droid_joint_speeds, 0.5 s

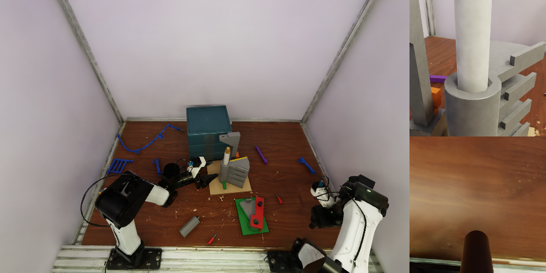R joints -40 54 53 -85 -4 -45, 115 -382 145, 10 0 -99, 11 -99 1, 44. L joints -31 103 32 70 38 1, 314 9 149, 38 -92 -3, -92 -38 1, 63. Camera -110 35 874, 64 1 -77, 2 -100 0

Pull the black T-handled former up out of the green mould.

[-0.53, 0.10, -0.23, 0.33, -0.09, -0.46, 1.00, 0.00, 0.00, 0.00, 0.00, 0.00, 0.00, 0.35]
